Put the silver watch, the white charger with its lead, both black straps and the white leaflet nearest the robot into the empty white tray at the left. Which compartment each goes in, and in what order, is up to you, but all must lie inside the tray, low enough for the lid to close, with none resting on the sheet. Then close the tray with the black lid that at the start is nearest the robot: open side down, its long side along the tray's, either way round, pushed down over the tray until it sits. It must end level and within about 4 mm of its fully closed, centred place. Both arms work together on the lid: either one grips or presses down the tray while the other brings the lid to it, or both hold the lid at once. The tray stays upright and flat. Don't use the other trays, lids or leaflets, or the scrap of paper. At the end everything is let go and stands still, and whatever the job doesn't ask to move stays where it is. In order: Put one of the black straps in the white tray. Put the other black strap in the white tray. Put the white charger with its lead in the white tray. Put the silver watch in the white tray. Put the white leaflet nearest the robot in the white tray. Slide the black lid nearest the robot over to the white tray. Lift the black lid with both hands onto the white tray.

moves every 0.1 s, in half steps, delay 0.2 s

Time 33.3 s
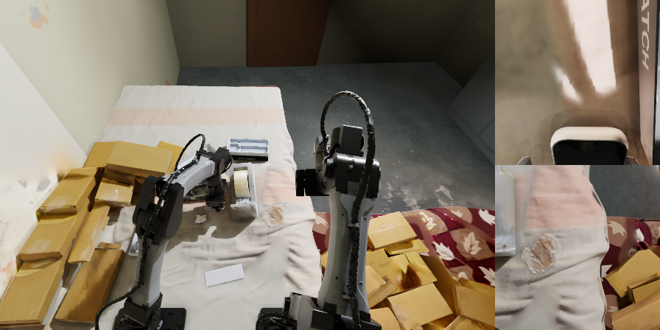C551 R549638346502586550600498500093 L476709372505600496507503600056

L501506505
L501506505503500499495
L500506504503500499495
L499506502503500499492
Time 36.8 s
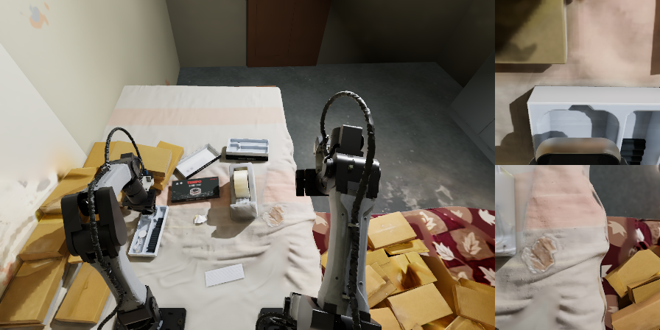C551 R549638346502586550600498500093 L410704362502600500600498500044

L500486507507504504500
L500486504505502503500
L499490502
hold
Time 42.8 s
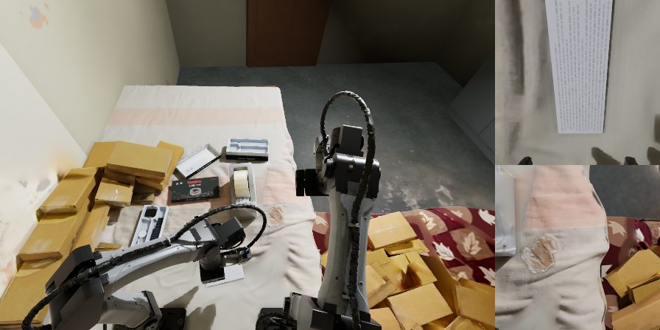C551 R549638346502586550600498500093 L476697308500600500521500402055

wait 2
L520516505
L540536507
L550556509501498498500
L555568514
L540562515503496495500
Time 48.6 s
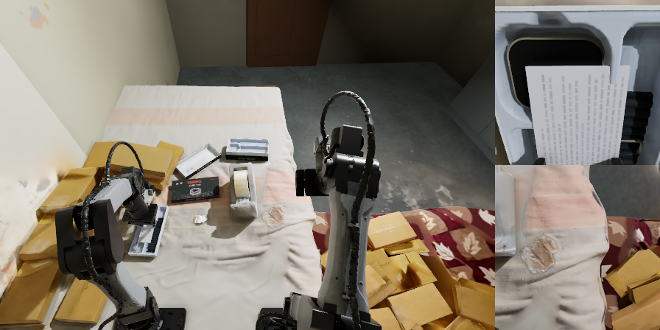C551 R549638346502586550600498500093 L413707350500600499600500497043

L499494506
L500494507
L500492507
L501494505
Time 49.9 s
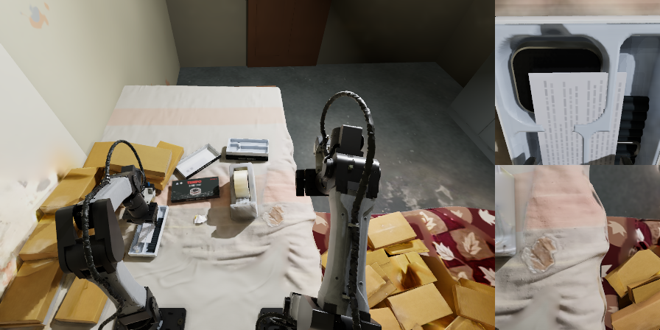C551 R548638346502587550600497501091 L413706351501600499600499497050

R373568513507514500492 L544436531507496492495
R369570520512522500492 L570452539505494487492
R373568529514530499492 L583466545506492482492
R374568537516534500492 L585480553505488480492
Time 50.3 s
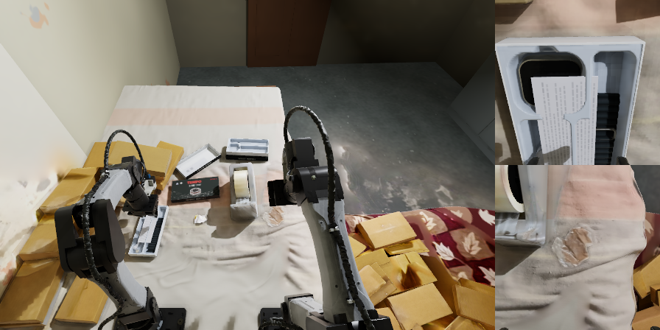C551 R527650345498589546600497509081 L416698356502600501600498496045

R372574540515534502492 L585492557505486480492
R370578539515534502492 L580494566504486481492
R366578537515532502492 L577490574507486481492
R373580550515530502492 L566490585508486482492
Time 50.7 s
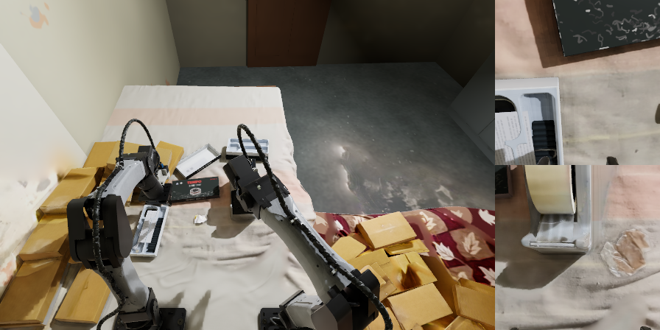C551 R503663346502588547600495505069 L430695364511599504599489497033

R380582561515528502492 L557492588506486482492
R403576589518526506492 L552494593505488484492
R422568605519520507492 L547496593505488484492
R447564620518516506492 L543496588504490486492
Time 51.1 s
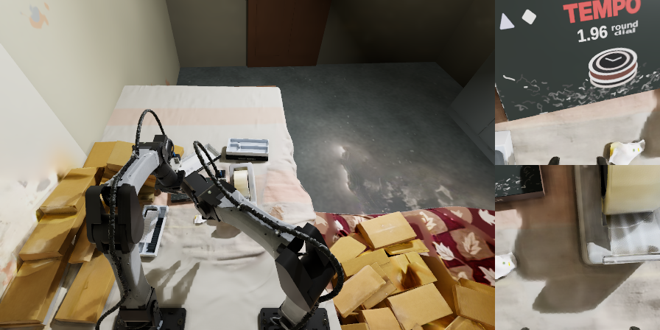C551 R481680351508588547600493496057 L441694378519598509598481500021

R463564629516512505492 L540496582503490488493
R482552617515512502492 L535496570502492489494
R489542596512508500492 L532498556499492490495
R491518558510502499492 L519500530498494492495
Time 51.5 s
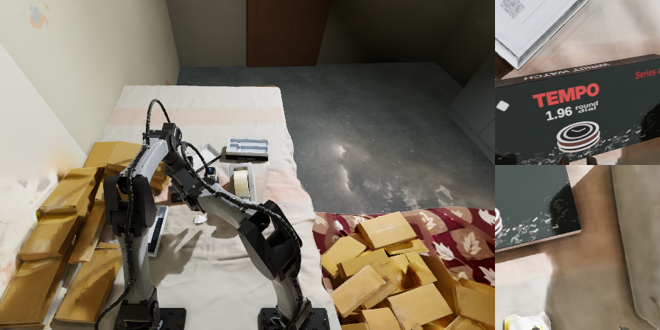C551 R472694366509586549599496489045 L447694394525596513597475503010

R495502536508500498492 L510500511496496495495
R502496520507500497492 L502502497
R504496516505500496492
R506498513505500496492
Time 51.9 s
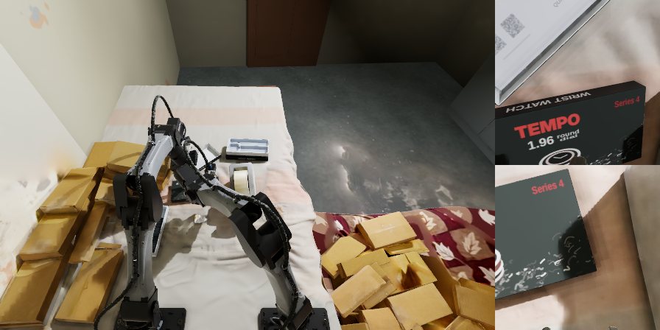C551 R470698374509585552599498487033 L450694399527595513596472505000

R506500513503502495492 L502502504501498498506
R507500511503502495492 L502502504
R507502509503502495492 L502502504
R508504502500502496492
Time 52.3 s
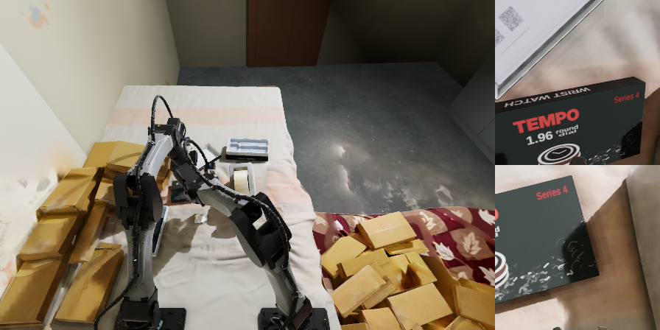C551 R469698375509585553599498488021 L450693399528595512596471506000

R504504500499500497493
R503504499499500497494
R501502498500500500495
R501500498500500500495
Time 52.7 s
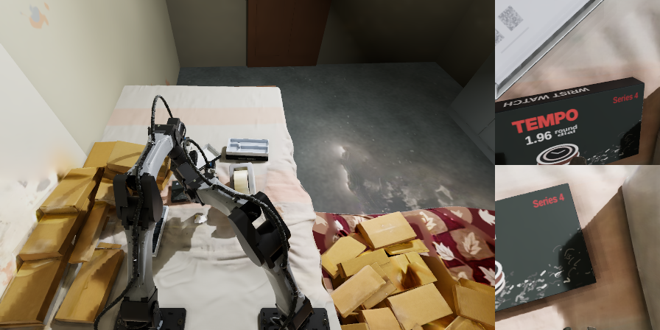C551 R470698376510584554599496487009 L450693399528595512596471506000

hold
hold
hold
hold
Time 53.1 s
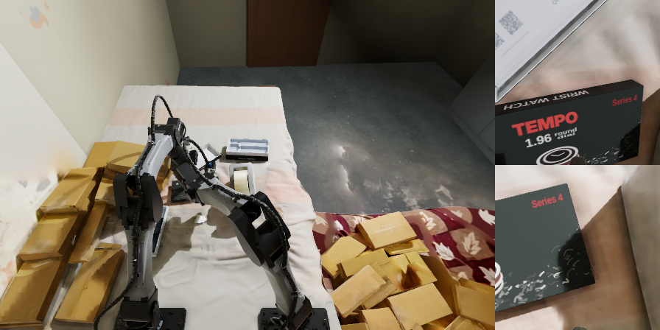C551 R470698376511584554599496487000 L450693400528595513595471506000

R503516502 L498520515
R507530504 L498538534
R507542504 L499552548
R506550506 L500552547
R501548505 L500540528
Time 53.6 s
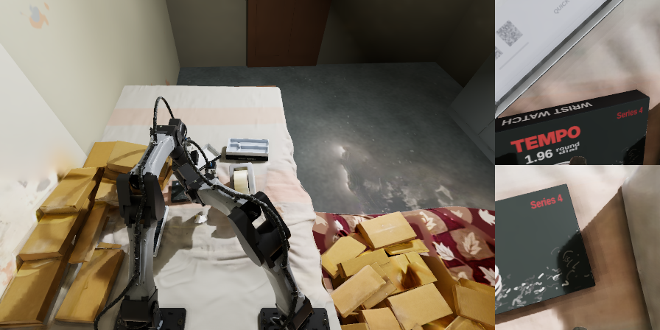C551 R471699377511584554599496487000 L451698403528595512595471506000

R500546504 L502530513
R498542503 L501526505
R497540505 L500530504
R498530503 L500516504
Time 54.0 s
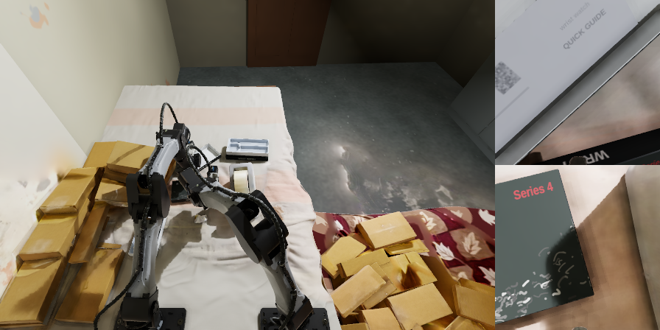C551 R472706377511584554599495487000 L451708407528595511596471507000

R499522502 L499496509507500500500
R501512498 L501488510507500500500
R502514497 L499488506
R500514496 L498488503
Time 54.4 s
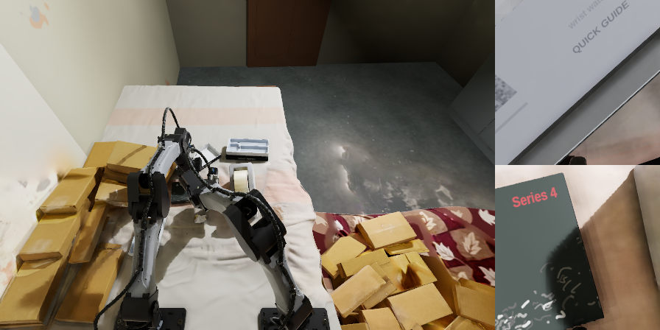C551 R471708378511583554599496487000 L451712406529595510595471507000

R500514496 L498488503
R503514495 L498488503
R501514494 L498488503
R501512494 L496488502
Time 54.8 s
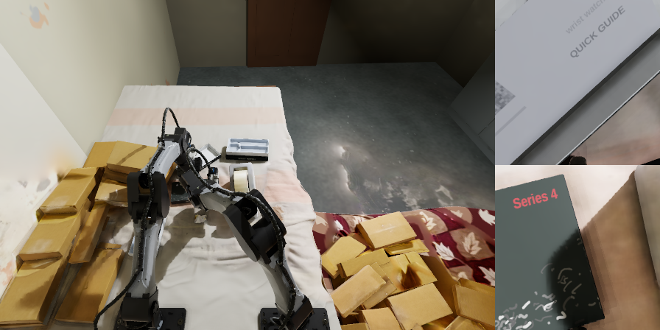C551 R471708378511583555599496487000 L451712407529595511595470506000

R502512492 L496488502
R502512492 L499488502
R502512492 L499488502
R502512492 L499488502
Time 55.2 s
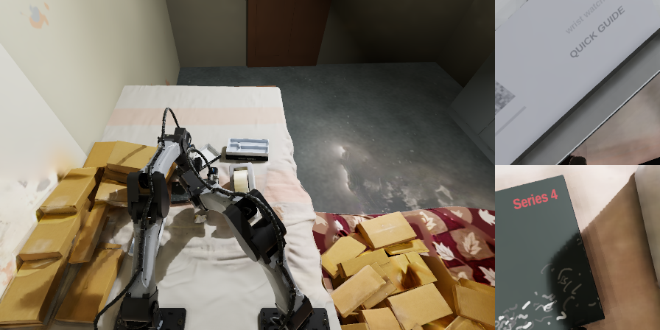C551 R471708379510583555599497486000 L451712407529595512595470506000

R502512492 L497490501
R502512492 L499490502
R502512492 L500490500
R502512492 L502494501
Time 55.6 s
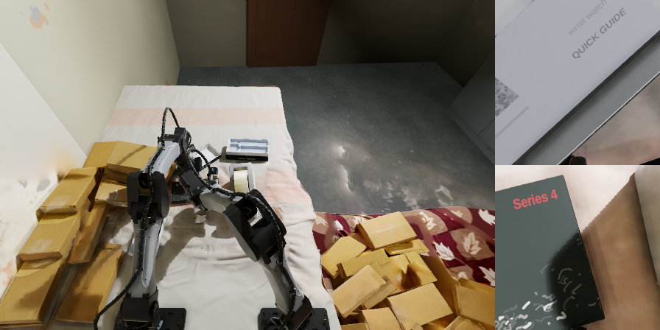C551 R471708379510583555599497486000 L451712407528595512595471506000

R502512492
R502512492
R502512492
R502502489
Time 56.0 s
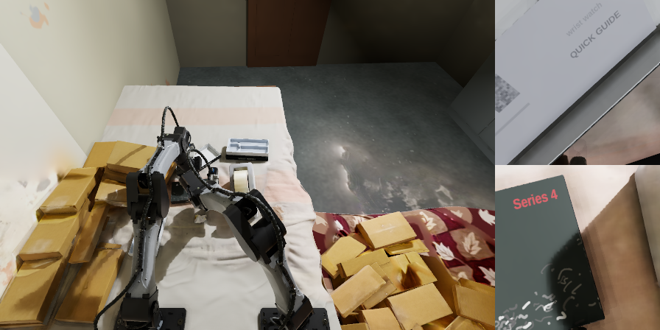C551 R471708379510583555599497486000 L451711407528595513595471506000

R504494486
R504498481
R505502475
R504508477494500499500
R502514480494500499500
R501512482494500499500
R502512480493500496500
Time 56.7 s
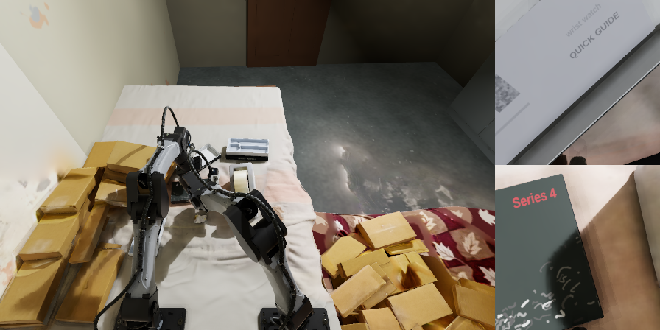C551 R471709378510582556599498486000 L451710407528595513595471506000

R502512480492500498500
R502514480492500498500
R504514481492500498500
R502514480492500498500
R502512480492500498500
R502514480492500498500
R502514480492500498500
R502514480492500498500
R502512480492500498500
R502514480492498498500
R502512480492500498500
R503502479492500498500
R503492479490500497500
R504482477490500497500
R502472478492500498500
R495466488
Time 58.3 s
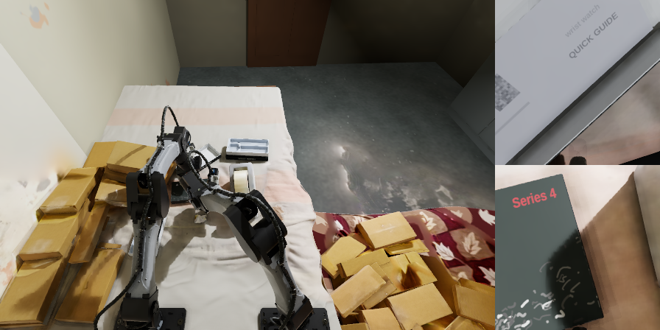C551 R472709378511583555599496487000 L451710407528595513595471506000

R490462497
R486468501506500506500
R486472501508500507500
R485478502507500509500
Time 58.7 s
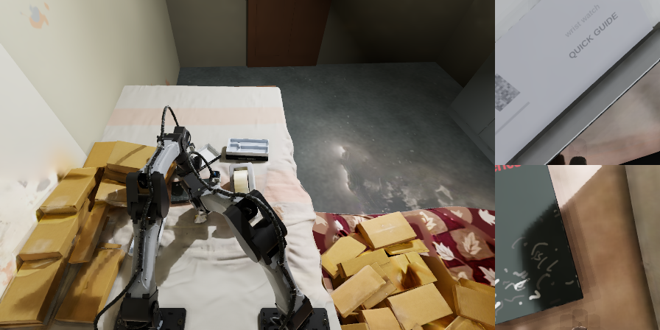C551 R474711375514585551599492487000 L451710407528595513595471506000

R486484503508502507500
R483484509507502509500
R483488509508502507500
R486488508508502507500
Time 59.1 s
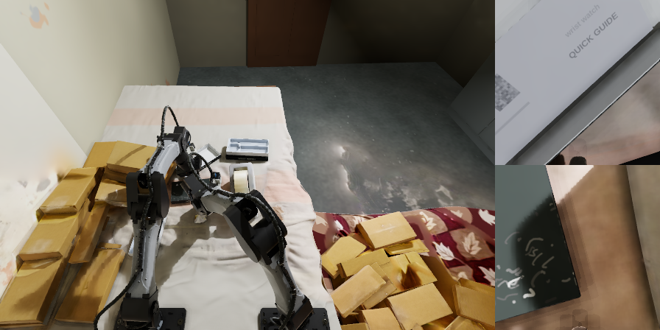C551 R474712374514585551599492487000 L451710407528595513595471506000

R485490505506500506500
R488488505504502505500
R488486505504500505500
R486486503
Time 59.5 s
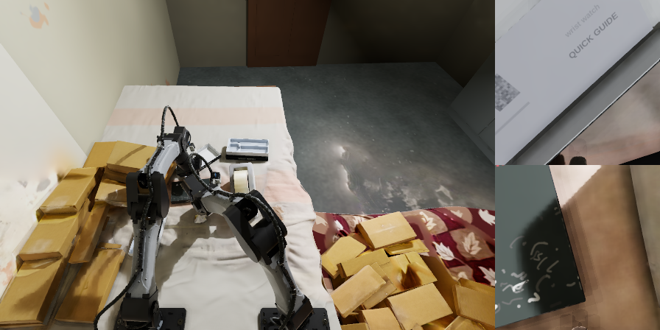C551 R474712375512584552599493487000 L451710407528595513595471506000

R486486503
R489486503
R491486504
R491488504
R491488504
R491488504
R492488505
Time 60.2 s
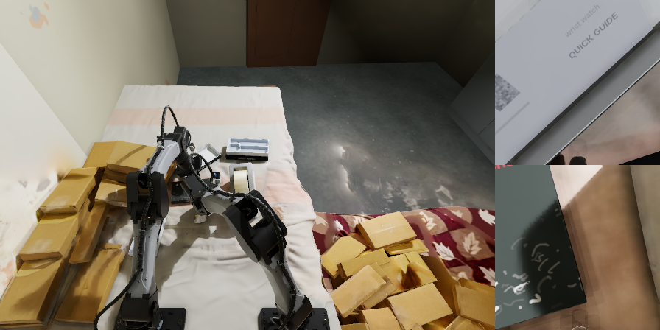C551 R474712375512584552599494487000 L451710407528595513595471506000

R493488503
R496492502
R499494502
R499494502
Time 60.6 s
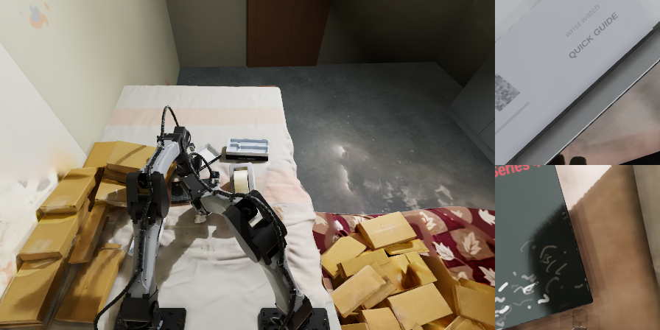C551 R473711375511584553599495487000 L451710407528595513595471506000

R499494502
R500494500
R500496500
R500496500
R500496500
R500496500
R500496500
R500496500
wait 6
